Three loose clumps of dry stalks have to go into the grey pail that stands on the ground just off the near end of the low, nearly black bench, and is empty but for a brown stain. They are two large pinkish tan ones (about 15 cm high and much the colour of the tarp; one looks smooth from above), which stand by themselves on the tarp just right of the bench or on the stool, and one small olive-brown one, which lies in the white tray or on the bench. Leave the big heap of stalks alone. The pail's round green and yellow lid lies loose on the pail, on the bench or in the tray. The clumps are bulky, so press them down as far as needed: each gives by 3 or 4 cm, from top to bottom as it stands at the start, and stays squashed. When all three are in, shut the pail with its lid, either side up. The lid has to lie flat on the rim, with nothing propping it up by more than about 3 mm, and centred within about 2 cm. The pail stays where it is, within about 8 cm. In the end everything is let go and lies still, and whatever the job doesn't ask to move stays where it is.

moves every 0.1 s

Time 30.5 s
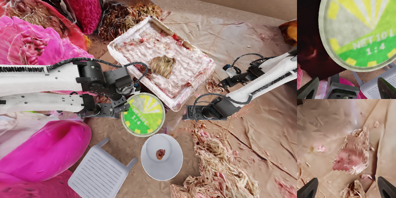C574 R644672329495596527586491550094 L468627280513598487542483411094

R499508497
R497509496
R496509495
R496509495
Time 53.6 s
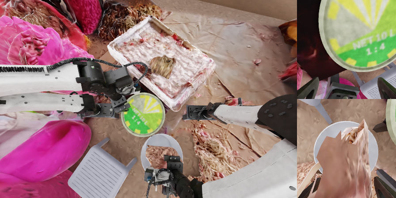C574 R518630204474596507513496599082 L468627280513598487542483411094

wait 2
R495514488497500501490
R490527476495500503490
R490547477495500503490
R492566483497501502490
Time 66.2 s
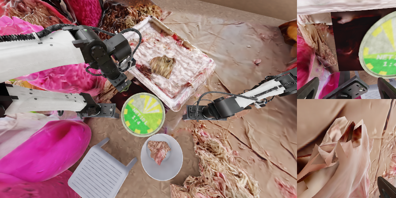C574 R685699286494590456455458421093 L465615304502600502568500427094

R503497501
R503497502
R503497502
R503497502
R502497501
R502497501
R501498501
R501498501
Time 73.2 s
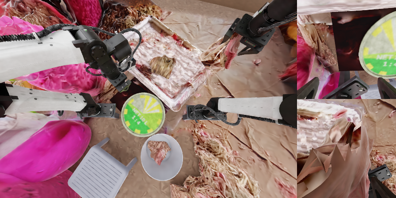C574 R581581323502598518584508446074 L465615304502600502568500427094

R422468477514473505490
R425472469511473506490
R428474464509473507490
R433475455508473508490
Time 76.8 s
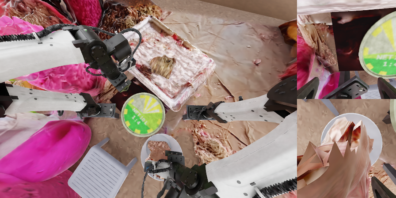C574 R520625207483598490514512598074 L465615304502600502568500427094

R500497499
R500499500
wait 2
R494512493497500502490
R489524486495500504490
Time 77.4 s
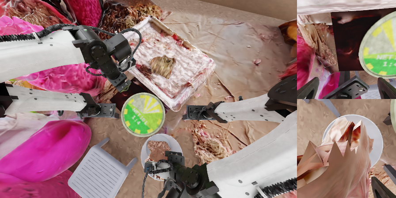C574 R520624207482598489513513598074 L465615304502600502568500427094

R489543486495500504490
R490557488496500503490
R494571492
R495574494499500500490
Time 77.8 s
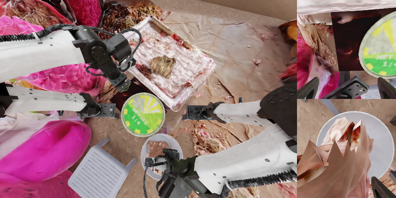C574 R519642206480597487513515598074 L465615304502600502568500427094

R494571493
R494569492498500501490
R495564493
R497561495498500501490
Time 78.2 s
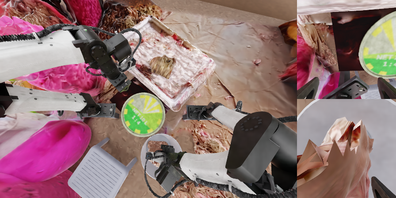C574 R520662206481598489513514598074 L465615304502600502568500427094

R498555497
R499551498499500500490
R501545499
R501541500
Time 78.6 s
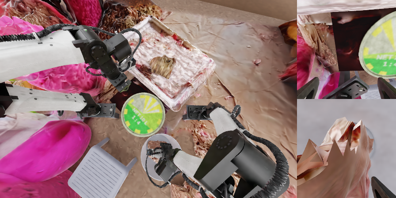C574 R520677207481598489513514598074 L465615304502600502568500427094

R501535500500500499490
R501531499
R500522498
R498514497
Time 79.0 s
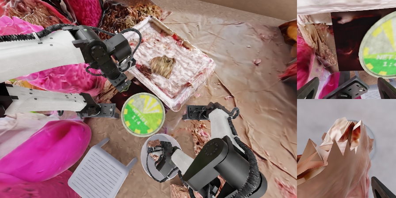C574 R521683208482598489513513598074 L465615304502600502568500427094

R498510497
R499509497
R500510499
R501510499
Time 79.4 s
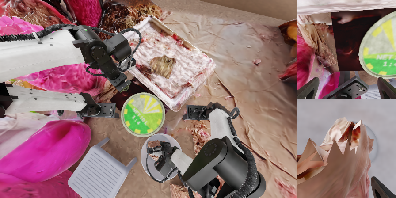C574 R520684207481597488513514598074 L465615304502600502568500427094

R502509500
R502506501
R502504501
R502503501
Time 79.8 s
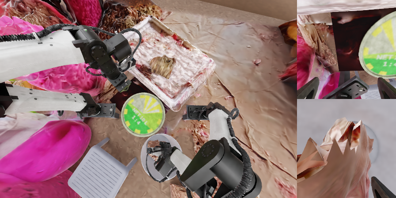C574 R520685207481597488513514598074 L465615304502600502568500427094

R502503501
R503502502
R503502502
R503502502
R503502502
R503502502
R503501502
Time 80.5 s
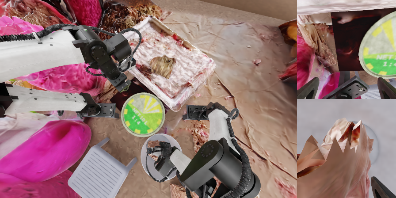C574 R520685206481597488513514598073 L465615304502600502568500427094

R503501502
R503501502
R503501502
R503501502
R503501502
R502501502
R502501502
R502501502
R502501502501500499515
R502501502501500499515
R501501502501501499511
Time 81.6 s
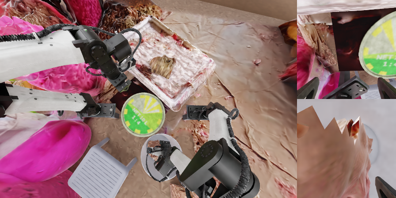C574 R520686207482598489513514598087 L465614304502600502568500427094

hold
R498496498
R498496498
R502481500502500499500
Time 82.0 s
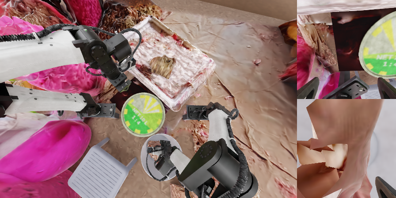C574 R521686207482598489513513598087 L465614304502600502568500427094

R506467503504500497500
R506444504504501496500
R505428503503501497500
R505417507503499498500
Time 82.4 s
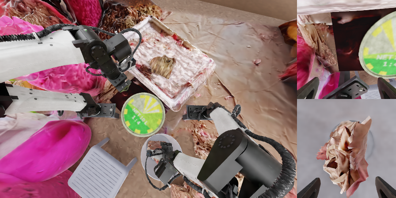C574 R521674206484598491513511598087 L465614304502600502568500427094

R507415512504497498500
R506419529505496498500
R501422542505494499500
R496430558505494500500
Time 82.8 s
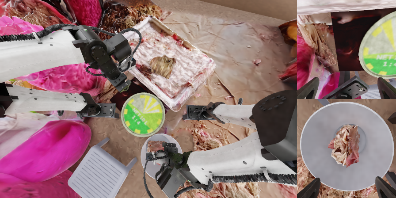C574 R521648210483598490510512599087 L465614304502600502568500427094

R495436568506494501500
R498446575507492501500
R503453578507491501500
R505460580507490502500
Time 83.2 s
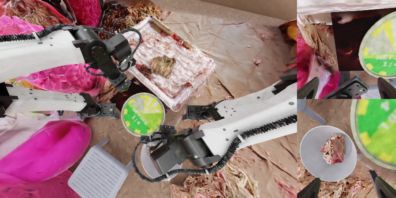C574 R515628231478597493510510599087 L465614304502600502568500427094

R507465580507490503500
R508469580508490505500
R507472579508490506500
R507475579508490507500
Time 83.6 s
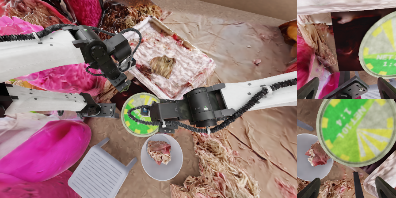C574 R515616259472596499511504599087 L465614304502600502568500427094

R506477578509491508500
R505477579510491510500
R502476579510491513500
R499474581511492515500
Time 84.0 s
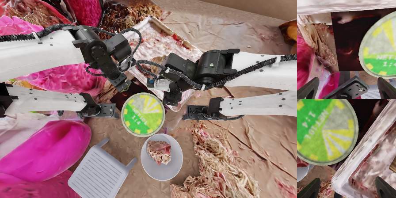C574 R521613290469595507515498599087 L465614304502600502568500427094

R493471583513493517500
R487471583515493519500
R484474583515494518500
R484477577514494517500
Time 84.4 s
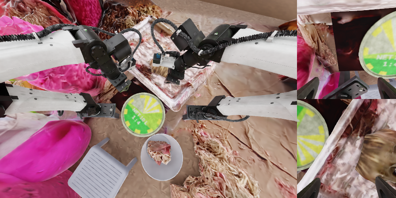C574 R524610314461591514519493598087 L465614304502600502568500427094

R483477572514495516500
R483478564514495516500
R485480558513496514500
R487482550512497512500
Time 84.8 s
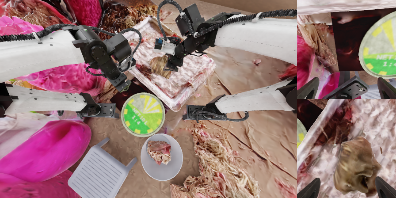C574 R524610331455587519520490597087 L465614304502600502568500427094

R489483544510498511500
R490482532509497510500
R490481523509497508500
R489481516509497508500
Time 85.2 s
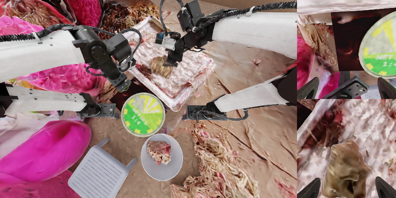C574 R524611337452585520520488597087 L465614304502600502568500427094

R489481514508497507500
R490482514508498507500
R490482513507498507500
R492484512506498506500
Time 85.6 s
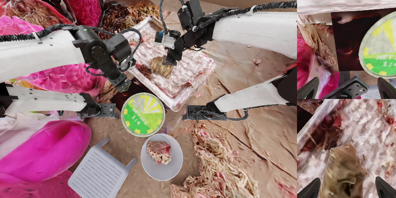C574 R522609338450584522519486597087 L465614304502600502568500427094

R495488509505499504500
R498493505503500502500
R500498501
hold
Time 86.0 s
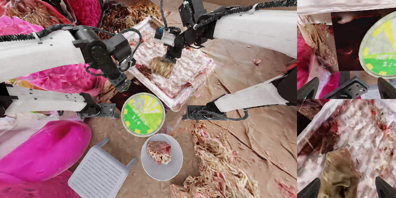C574 R521606341446581525519483597087 L465614304502600502568500427094

hold
hold
R493509500498499498507
R486519501496498496507
R478530502493497494500
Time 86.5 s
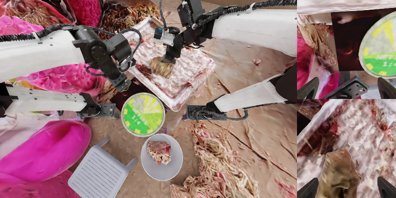C574 R519608342447582523518484597093 L465614304502600502568500427094

R473540501491496492500
R475542500491496492500
R480540500492497492500
R484537501493498492500
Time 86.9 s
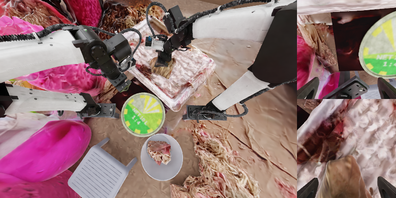C574 R512619342450586513511492599093 L465614304502600502568500427094

R486534501494498492500
R488530500495498493500
R491528499496499493500
R495520498497500494500
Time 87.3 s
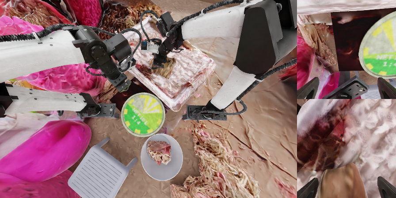C574 R508627343453588506508497600093 L465614304502600502568500427094

R498515498498500495500
R500511498499501495500
R501510498499501495500
R501511498499501495500
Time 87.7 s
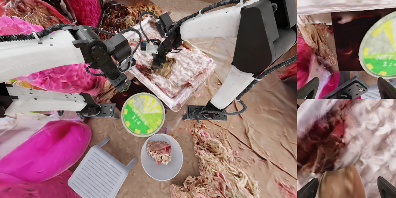C574 R507627343453588506508497600093 L465614304502600502568500427094

R501511497498501495500
R502511497498501496500
R503508497498501497500
R503504498
